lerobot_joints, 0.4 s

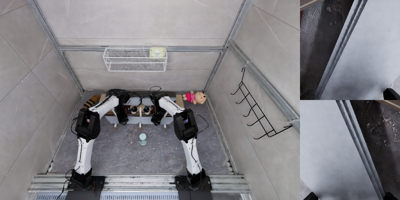R joints 26 129 107 -68 0 -41, 395 -121 51, 0 0 -100, 91 -42 0, 79. L joints -22 128 107 -69 -1 45, 402 146 51, -1 1 -100, -92 -39 1, 79. Camera -125 -53 888, 65 -1 -76, 0 -100 0
{"right_j1.pos": 25.6, "right_j2.pos": 128.8, "right_j3.pos": 106.9, "right_j4.pos": -67.6, "right_j5.pos": -0.1, "right_j6.pos": -40.6, "right_grip.pos": 88, "left_j1.pos": -22.1, "left_j2.pos": 128.3, "left_j3.pos": 107.2, "left_j4.pos": -69.3, "left_j5.pos": -1.0, "left_j6.pos": 45.0, "left_grip.pos": 88}

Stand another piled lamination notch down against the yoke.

{"right_j1.pos": 25.6, "right_j2.pos": 128.8, "right_j3.pos": 106.9, "right_j4.pos": -67.6, "right_j5.pos": -0.1, "right_j6.pos": -40.6, "right_grip.pos": 76, "left_j1.pos": -22.1, "left_j2.pos": 128.3, "left_j3.pos": 107.2, "left_j4.pos": -69.3, "left_j5.pos": -0.9, "left_j6.pos": 45.1, "left_grip.pos": 76}
